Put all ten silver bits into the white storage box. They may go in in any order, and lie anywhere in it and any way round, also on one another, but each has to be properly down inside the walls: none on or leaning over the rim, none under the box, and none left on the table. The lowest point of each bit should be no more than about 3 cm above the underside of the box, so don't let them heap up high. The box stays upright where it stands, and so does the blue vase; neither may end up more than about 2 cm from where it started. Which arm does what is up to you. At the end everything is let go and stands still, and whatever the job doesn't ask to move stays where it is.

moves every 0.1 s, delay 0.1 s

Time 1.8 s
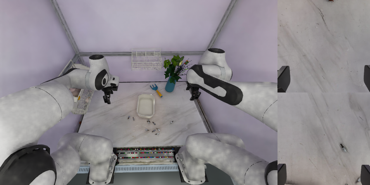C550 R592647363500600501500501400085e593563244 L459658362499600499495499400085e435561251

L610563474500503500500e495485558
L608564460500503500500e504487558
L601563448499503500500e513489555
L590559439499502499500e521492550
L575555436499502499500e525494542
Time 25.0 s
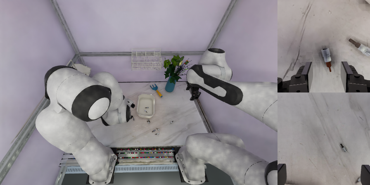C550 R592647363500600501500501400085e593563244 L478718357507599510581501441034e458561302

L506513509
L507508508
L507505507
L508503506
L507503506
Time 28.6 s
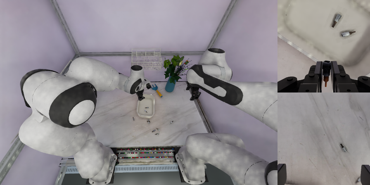C550 R592647363500600501500501400085e593563244 L509689384504600501544499410011e455561299

L522589523498511506490
L515578518500507504490
L511564514501504502490
L509546513
L508533511
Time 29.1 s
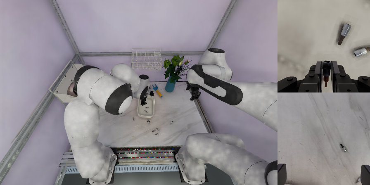C550 R592647363500600501500501400085e593563244 L512713386499600498537499407011e473570311

L509520510
L509511508
L509506507
L509504506
L508504506
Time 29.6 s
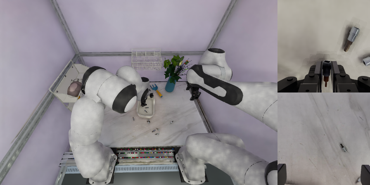C550 R592647363500600501500501400085e593563244 L512716388499600498537499407011e476573314

L508505505
L506505504
L504505503
L502503502
L501501502
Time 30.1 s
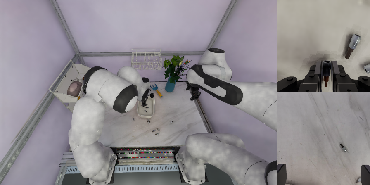C550 R592647363500600501500501400085e593563244 L514718389500600500537500407011e477574315

hold
hold
hold
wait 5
L499499498
L499499498500500500514
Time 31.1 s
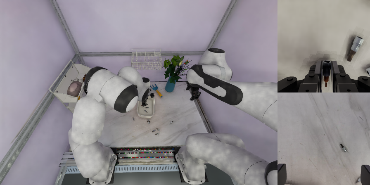C550 R592647363500600501500501400085e593563244 L514718389500600500537500407011e477574315

L499499498500500500514
L499487498500500500514
L499474498500500500505
L494450491
L488430484500500500500
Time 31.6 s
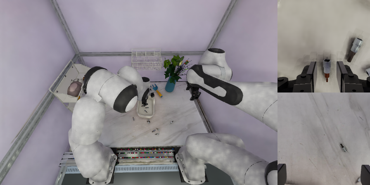C550 R592647363500600501500501400085e593563244 L515714390501600501536500407024e473571312

L475423466500500499529
L464424448500500497529
L454441432500500496526
L449457422500500496517
L449478420500500496508
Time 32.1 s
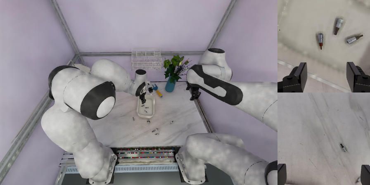C550 R592647363500600501500501400085e593563244 L506690380505600503535501406054e455560299

L452493421500500496500
L459511433501500495500
L466524446502499495500
L475535461503499496500
L482540472503500497500
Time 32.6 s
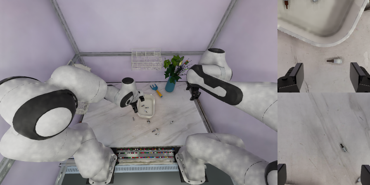C550 R592647363500600501500501400085e593563244 L493694359510599502535499406054e437556287

L489540483
L494539489
L497536495
L498533498
L498528500
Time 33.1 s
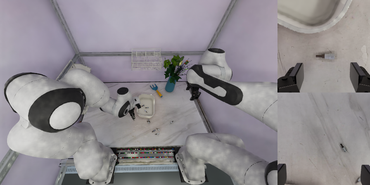C550 R592647363500600501500501400085e593563244 L490705354513599504535499406054e442557291

L498522501
L499515503
L500509504
L500505505
L500503504
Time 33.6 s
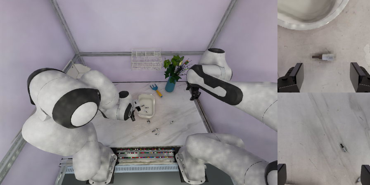C550 R592647363500600501500501400085e593563244 L490710353512599504534499406054e450558295

L500502504
L500502503
L500503502
L500502501
L500502501
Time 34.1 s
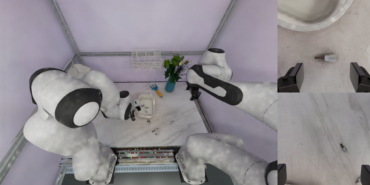C550 R592647363500600501500501400085e593563244 L490711354512599504534500406054e451558295

hold
hold
hold
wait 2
L501509500500501500500
L503518500500503500500
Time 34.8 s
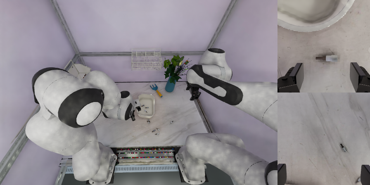C550 R592647363500600501500501400085e593563244 L489711355512599504534500406054e455559296

L504526500500503500500
L505531501500504502500
L503529503500503503500
L502524505499502502500
L501515506
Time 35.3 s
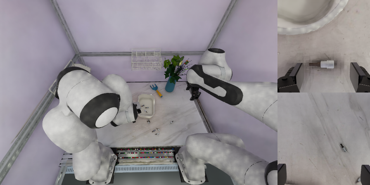C550 R592647363500600501500501400085e593563244 L491719353512599504532500405054e465562298

L501508506
L502503505
L502501503
L502500502
L502500501
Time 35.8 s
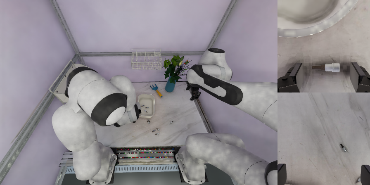C550 R592647363500600501500501400085e593563244 L490721354511599504531500405054e469564301

L502500501
hold
hold
L501500499
L501501498
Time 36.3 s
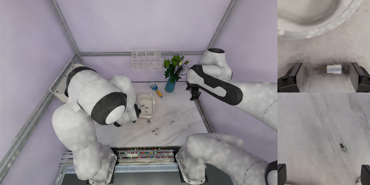C550 R592647363500600501500501400085e593563244 L491721355511599504531500405054e469564301

L501501498
hold
hold
hold
hold
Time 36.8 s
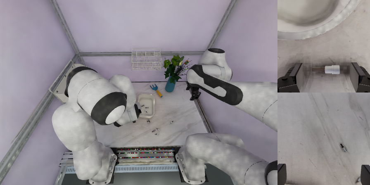C550 R592647363500600501500501400085e593563244 L491721355512599503531499405054e469564301

hold
L500500500501500500460
L500500500501500500460
L500500500500500501460
L499499501500500501460
L497491499500500501469
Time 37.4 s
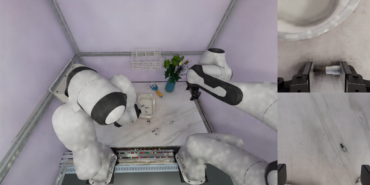C550 R592647363500600501500501400085e593563244 L491721355512599504531500405031e468564301

L494483497500500501469
L494464495500500500469
L495447491
L501425490499500498490e380471454
L507407489498501497490e368475440
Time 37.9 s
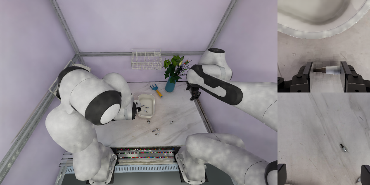C550 R592647363500600501500501400085e593563244 L489715359508600504529502404031e459561297

L518396500498504499490e382481441
L524387515500507501490e403488446
L535409537502509503490e455494474
L546442551502511504490
L543503545500511507490
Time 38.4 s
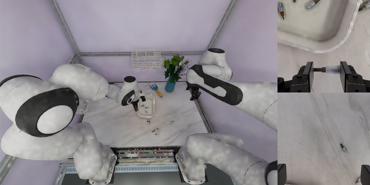C550 R592647363500600501500501400085e593563244 L500684367509600502520500402031e441557290

L539553537499513509490
L528582525498511509490
L518591520499508508490
L510580515501505506490
L507565512502503503490
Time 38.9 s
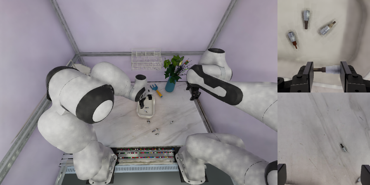C550 R592647363500600501500501400085e593563244 L509705374501600498508498400031e462562301

L506544511502502501490
L506530510
L505514509
L505505508503500498490
L505499506503500498490
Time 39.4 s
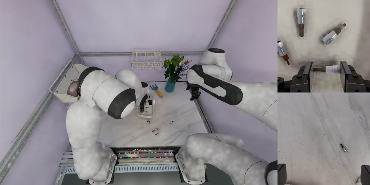C550 R592647363500600501500501400085e593563244 L509718375498600498507498400031e475570308

L505497505503500498490
L505497504502500498490
L505497504502500498490
L504498502
L502498501
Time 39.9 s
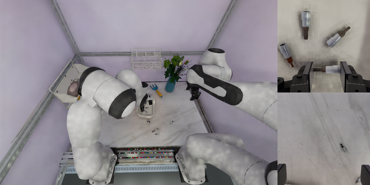C550 R592647363500600501500501400085e593563244 L510718377499600499507499400031e476570308

hold
hold
hold
hold
L500499499500500500514
L500499499500500500514
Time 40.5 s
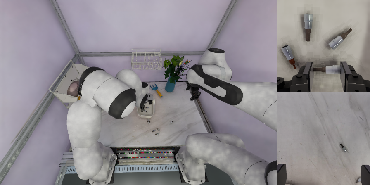C550 R592647363500600501500501400085e593563244 L511718377500600500507500400031e475570308

L500486498500500500514
L501473497500500500508
L507449488500497500500
L511430476499493501500
L522426456498483501509
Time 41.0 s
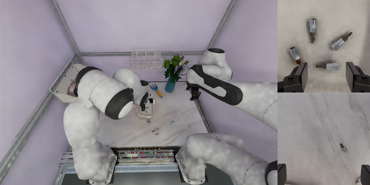C550 R592647363500600501500501400085e593563244 L513709378501600502508502400045e471566304

L529430439498475500509
L535451425498468500506
L537470418498463501500
L538494417498461502500
L538511419498460504500
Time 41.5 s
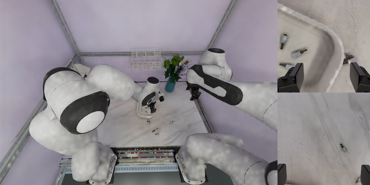C550 R592647363500600501500501400085e593563244 L531690355504600500544499410054e459559293

L534529429499464504500
L531541440500468504500
L523550459501476503500
L516555473501482503500
L508548487501489502500
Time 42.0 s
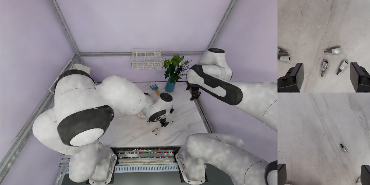C550 R592647363500600501500501400085e593563244 L543701331502600499572498431054e465560289

L504540496501493502500
L502525501501495502500
L503514502501497501500
L504506502
L505503502
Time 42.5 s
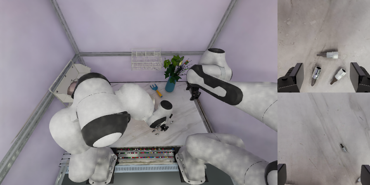C550 R592647363500600501500501400085e593563244 L543710330501600500575499434054e474564290

L504503501
L503503501
L502503500
L502503500
L501503500
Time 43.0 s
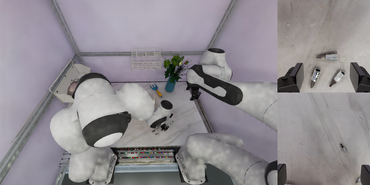C550 R592647363500600501500501400085e593563244 L544710330501600500576499435054e475564290

L501502500
hold
hold
hold
hold
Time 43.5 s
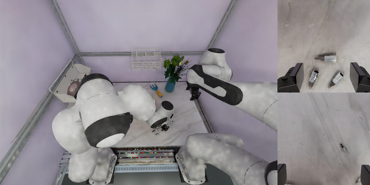C550 R592647363500600501500501400085e593563244 L544711330500600500576500435054e476565290

hold
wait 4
L499508499
L499518499500502500500
L499526499
L499531499499503500500
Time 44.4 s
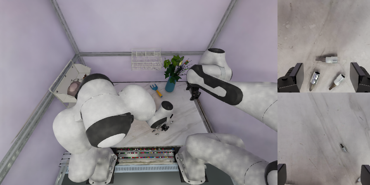C550 R592647363500600501500501400085e593563244 L544713330500600501576500435054e478566290

L500529499499503500500
L501524500
L502515502
L503508503
L503504502
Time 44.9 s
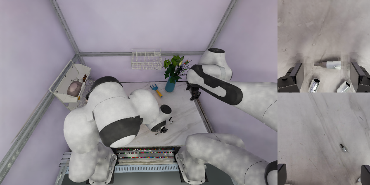C550 R592647363500600501500501400085e593563244 L543721330499600501575501434054e483569291

L503502502
L503502501
L502502501
L501502501
hold
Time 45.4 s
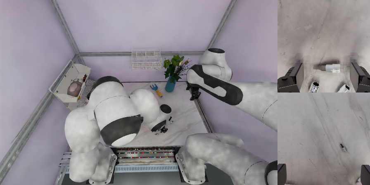C550 R592647363500600501500501400085e593563244 L544721330500600500575500433054e484570292

hold
hold
hold
hold
L500499500500500500460
L500499500500500500460
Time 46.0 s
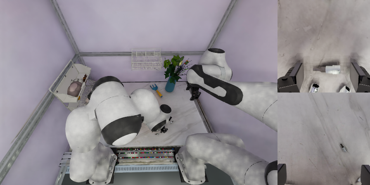C550 R592647363500600501500501400085e593563244 L544721330500600500574500433051e484570292

L500499500500500500460
L500499500500500500460
L499485501500500500468
L498470502500500500469
L494444512500503501469
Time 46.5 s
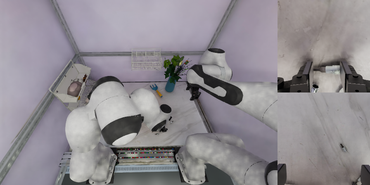C550 R592647363500600501500501400085e593563244 L545720331501600500574499433031e481568292

L489421520500507501490
L480413537500510501490
L473414551499513501490
L464433565499515502490
L459453576499517502490
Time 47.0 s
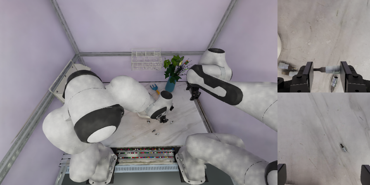C550 R592647363500600501500501400085e593563244 L542695346503600500566499425031e468562292

L458480582500518503490
L459499584500518504490
L464522580499517504490
L470539577498515504490
L477554565498512504490
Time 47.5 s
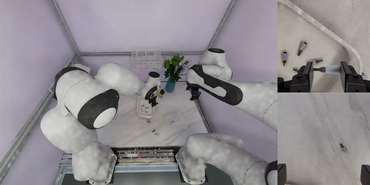C550 R592647363500600501500501400085e593563244 L527692378504600501549499413031e467564300

L484563556499509504490
L493562539500505503490
L499558527500503502490
L503545516
L504533510
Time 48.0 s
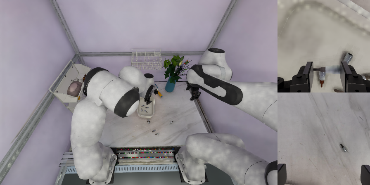C550 R592647363500600501500501400085e593563244 L522713392500600500542500409031e480574312

L504517507
L503506506
L503499505
L502497504
L501497503
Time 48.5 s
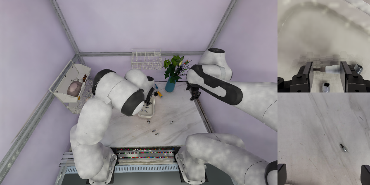C550 R592647363500600501500501400085e593563244 L522718393500600500542500409031e483578315

L501498502
L501498501
hold
hold
hold
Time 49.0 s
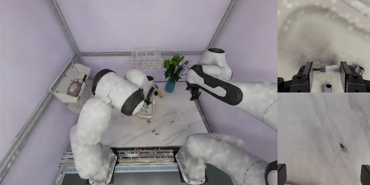C550 R592647363500600501500501400085e593563244 L523718394500600500542500409031e483578315

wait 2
L499499499500500500514
L499499499500500500514
L500487497500500500514
L500475496500500500508
L504456481500501501500
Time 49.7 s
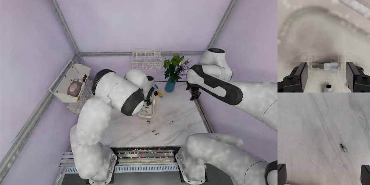C550 R592647363500600501500501400085e593563244 L523716394501600501542500409045e482576313

L506440465499502501500
L510440442499505502488
L512446423499508502488
L511462410499511502491
L509476404499513502500
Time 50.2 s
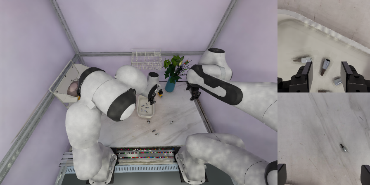C550 R592647363500600501500501400085e593563244 L532698379502600500533500406033e474568304

L507489403500515502500
L508498404500516502500
L510506407501515501500
L512512410502515500500
L511519418502513500500
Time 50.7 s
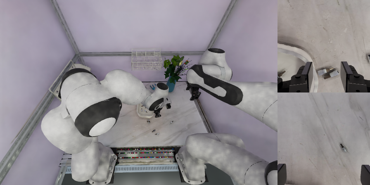C550 R592647363500600501500501400085e593563244 L539697345500600498513498401033e467561293

L509524425502511500500
L506527442502507500500
L503530455503503500500
L500529473
L499528485
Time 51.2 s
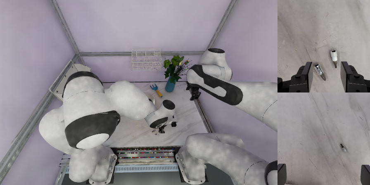C550 R592647363500600501500501400085e593563244 L544705323500600499501499400033e469562289

L498520493
L498513496
L498508497
L499505497
L499504496
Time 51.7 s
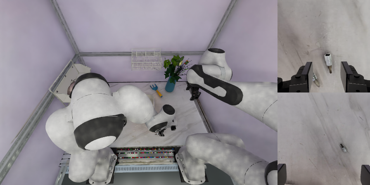C550 R592647363500600501500501400085e593563244 L544710322499600499501499400033e473563288

L499504496
L498504496
L498504497
L498502499
L498501501
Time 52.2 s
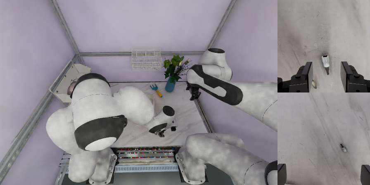C550 R592647363500600501500501400085e593563244 L543711320500600500503500400033e473563288

L499500502
L499499502
hold
hold
hold
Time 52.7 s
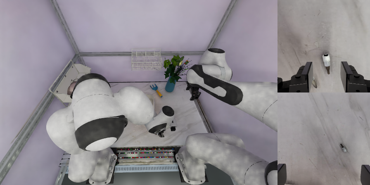C550 R592647363500600501500501400085e593563244 L543711321500600500503500400033e474564288

hold
L500509500
L500518500499499500500
L500526500
L501531500
L501528499
L503523500
L504514502
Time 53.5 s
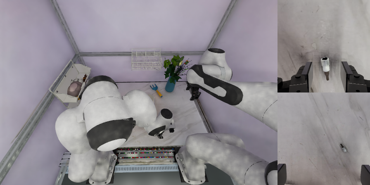C550 R592647363500600501500501400085e593563244 L542719320500600500505501400033e479566289

L506508503
L507503503
L507502503
L507502502
L506502502
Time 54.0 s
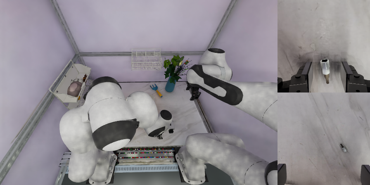C550 R592647363500600501500501400085e593563244 L542721320500600500505500400033e482568289

L505502502
L503502502
L502502500
L500501499
hold
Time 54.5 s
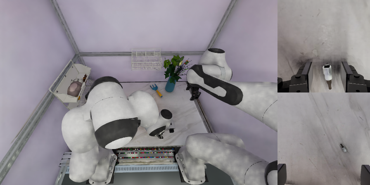C550 R592647363500600501500501400085e593563244 L544721321500600500504500400033e482568290

hold
hold
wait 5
L499498500500499500466
L499498500500499500466
L499498500500499500470
